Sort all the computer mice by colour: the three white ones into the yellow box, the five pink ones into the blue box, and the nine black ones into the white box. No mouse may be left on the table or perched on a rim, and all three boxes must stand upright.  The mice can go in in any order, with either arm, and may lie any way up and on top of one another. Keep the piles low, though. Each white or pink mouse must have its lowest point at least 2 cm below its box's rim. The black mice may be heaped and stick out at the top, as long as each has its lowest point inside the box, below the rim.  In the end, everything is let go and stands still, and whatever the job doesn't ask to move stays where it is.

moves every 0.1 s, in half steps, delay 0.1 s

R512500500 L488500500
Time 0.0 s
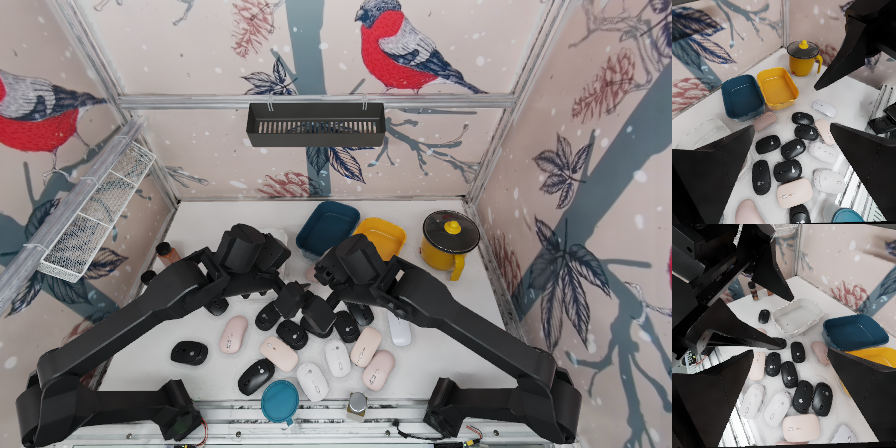C549 R491646337437563545559500581086 L477646344559564548564498424086

R525500502 L475500498
R530514499495502497500 L461514489496500503500
R530524495491504495500 L456528479493500505500
R523548490480510491500 L450560460486500511500
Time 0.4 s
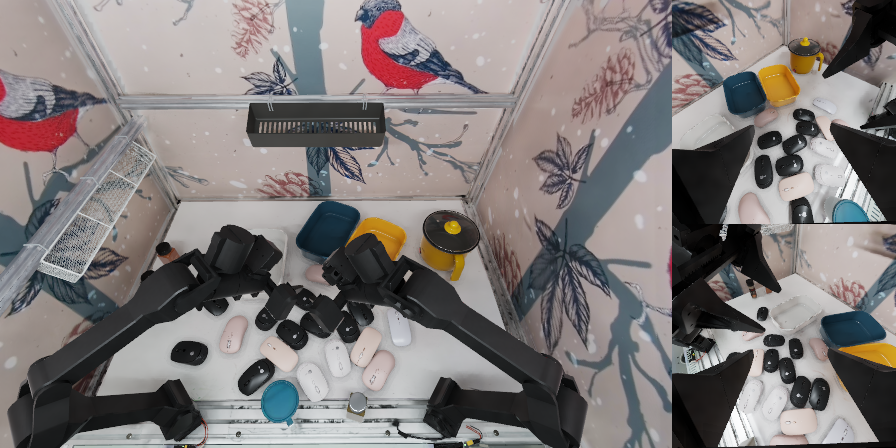C549 R496649337439566544560502580086 L471648342558567546564497424086

R516566487473516486500 L448582444480498516500
R509580482469520483488 L450598436479498518489
R507584483468522481488 L450600434477498518489
R503586481468524481500 L454602433477500520500
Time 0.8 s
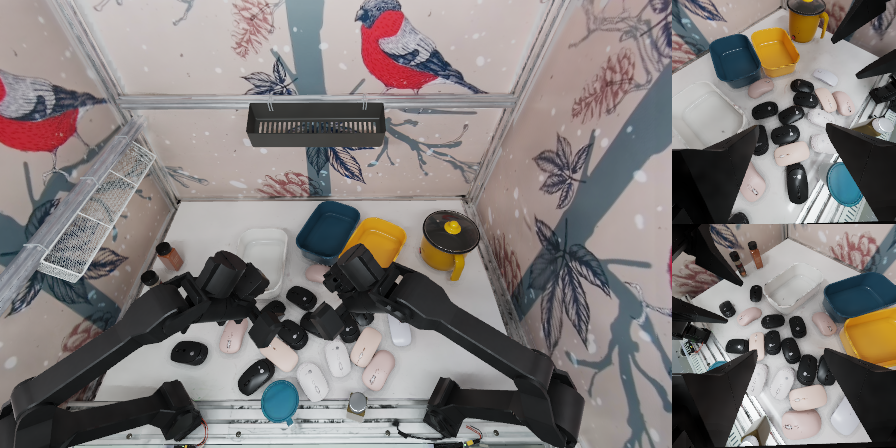C549 R498661334450578537569510572074 L462663331551577538565494424074

R501586482470526479500 L455602431477500520500
R501586482472526479500 L455602431477498518500
R501584482474526478500 L451602431475498521500
R503586481474528478500 L447598432477498520500
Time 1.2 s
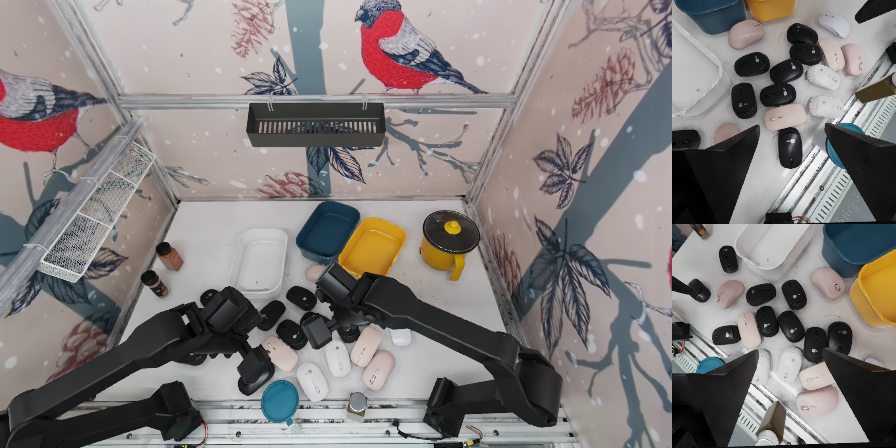C549 R499678329468591527582512556074 L453683317540588525567491426074

R503586481475528476500 L443596433479498520500
R509582482479528475500 L452576447482498515500
R513580481481528475500 L463558462488498512500
R512564486487522482500 L480528481495500507500
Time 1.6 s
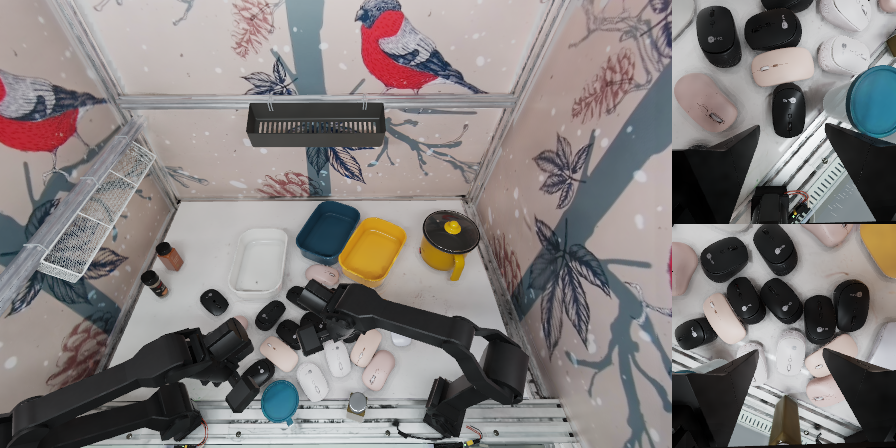C549 R500694325488598517593505538074 L442700306528595513569490428074

R508548490489518486500 L495510493
R503522495495508493500
R500506500
hold
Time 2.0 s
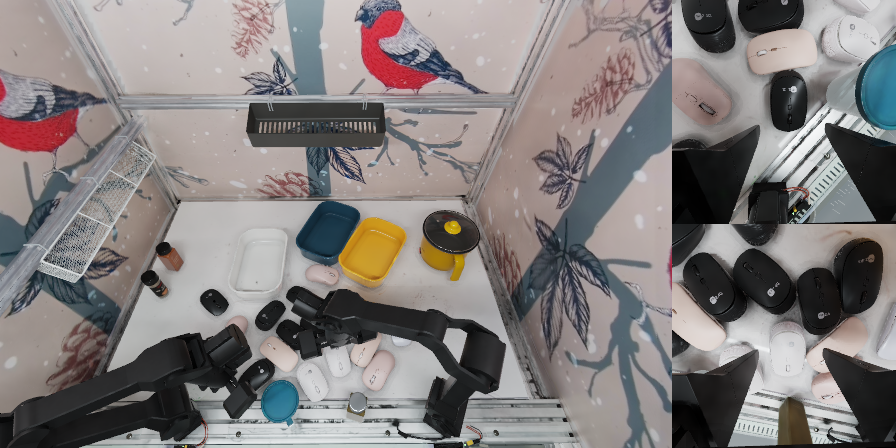C549 R501702323499599511596498527074 L441703304526596511569489428074

hold
R498520498 L502504502503498495500
R495540497502498502500 L504510501506498491500
R497548496 L507518503514500485500
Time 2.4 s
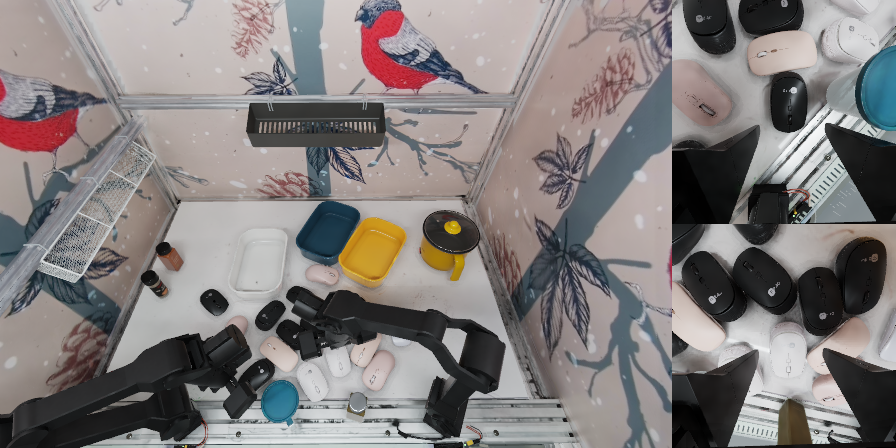C549 R501704323498599511596499528074 L441703304528595513569489428074

R498540500 L509522505517498483500
R500534502 L507532503510498490500
R500530500 L502536502
R500522500 L500532500
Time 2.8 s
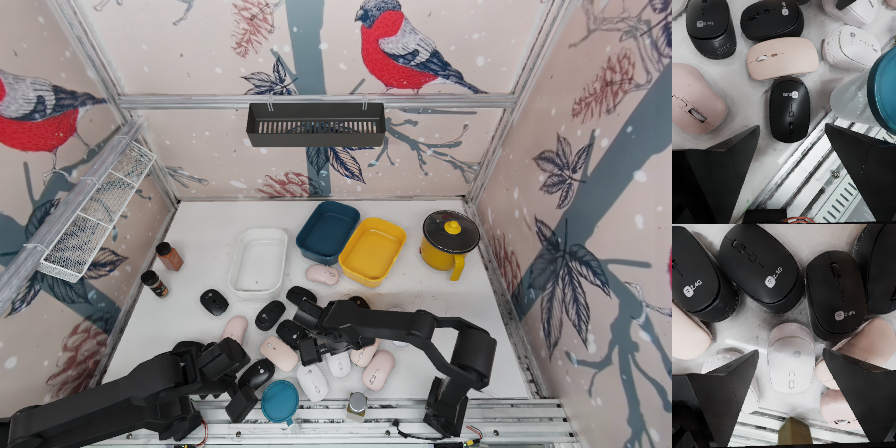C549 R501712323498599512596499529074 L443708305536591521569489429074

R500516500 L500526498
R500508500500500500471 L500522498
R500502500500500500471 L500522500
R500482502500500500485 L500516500
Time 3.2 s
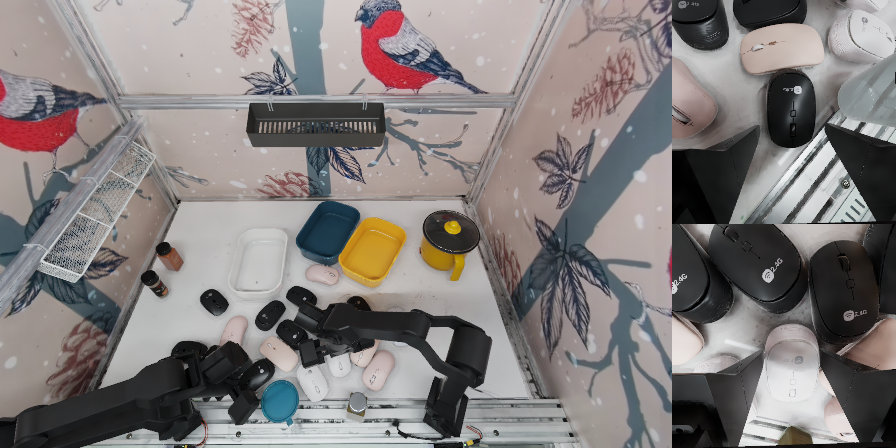C549 R501715323498599512596499529059 L443713305536591521569489428074

R500464502500500500490 L500512498
R504432513500494500490 L498506500500500500472
R509408527500490500490 L498504500500500500472
R517408562500480502490 L500480500500500500485
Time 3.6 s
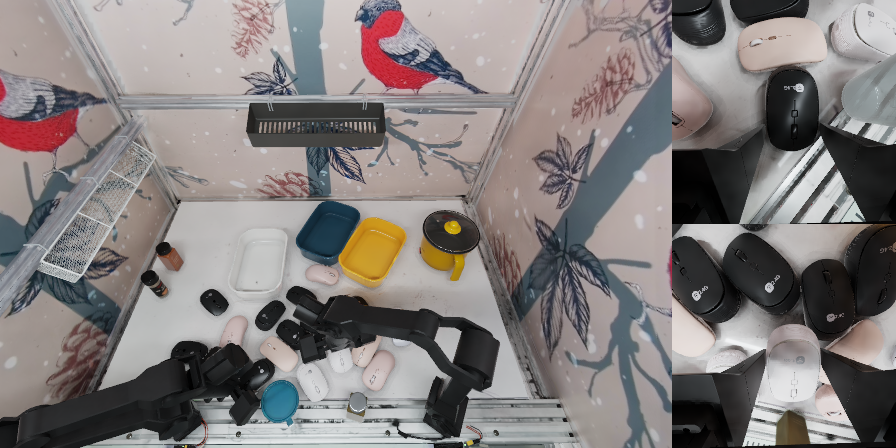C549 R501706325498599511595498530056 L443715305537591521569489428057

R526424589500472500490 L500460500500500500494
R532452610500464502490 L498420511502502502494
R533470618500462502490 L496392521503506506494
R534490622500460502490 L489388555505516515504
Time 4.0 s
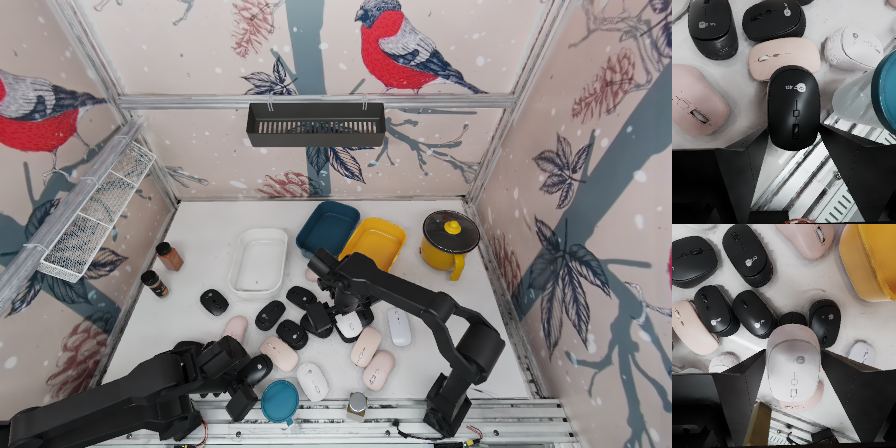C549 R507693343495599510588500548056 L442704306535591522569491428053

R534496622503460504490 L486398582504522522500
R536504622505460505490 L481434611500532524500
R534506622505460507490 L479462623496538521500
R533506620507462505490 L477492632490542514500
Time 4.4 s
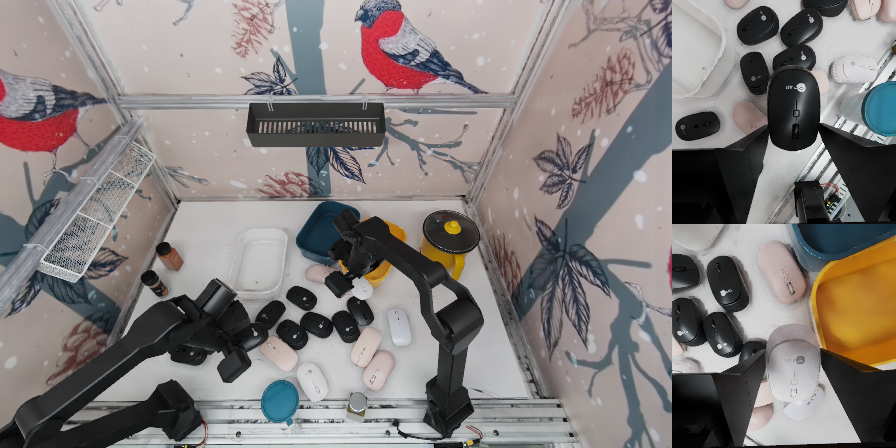C549 R514693368488599509571502570056 L439687324525595517556500417053

R533502618509462505490 L479504634487542508500
R524502591507470505490 L477516634487542504500
R518502568505478505490 L481516633487544498500
R508502533502490502490 L480518631486544492500
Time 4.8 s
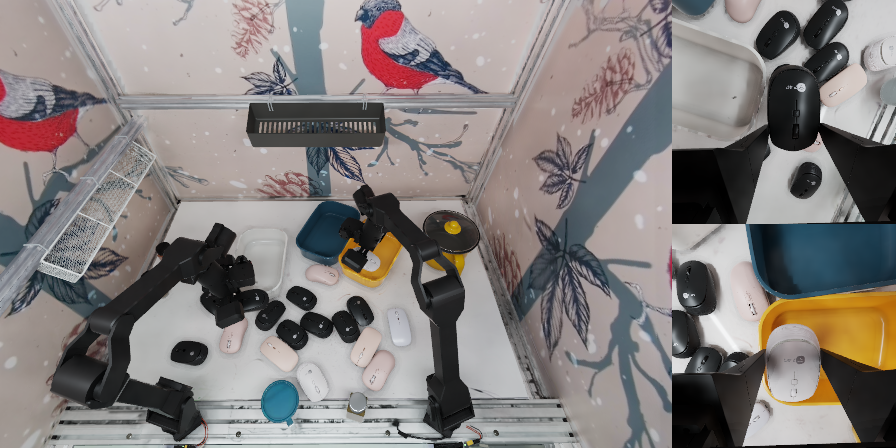C549 R520694389482598509553502585056 L435689351522597501529495405053

R504500511 L480518629486542490500
L483514602490532490500
L489510577494524491500
L494506536495512495500
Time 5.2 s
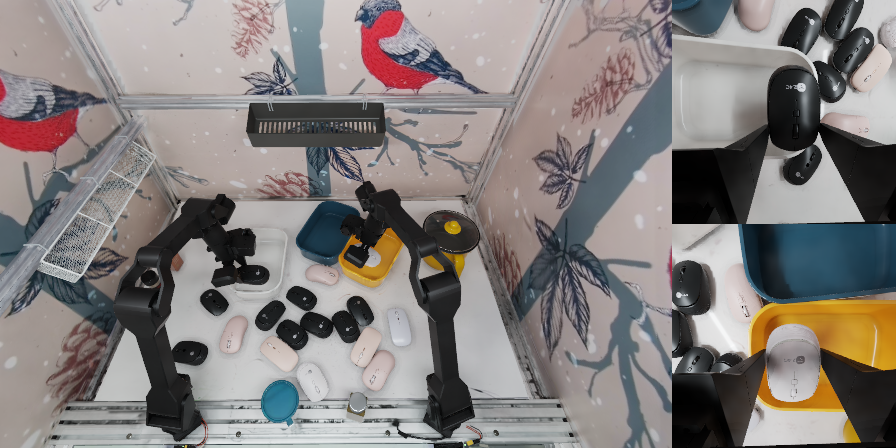C549 R520695392481598509551502586056 L432693374527595486504485401053

L500502512
L502498500
hold
hold
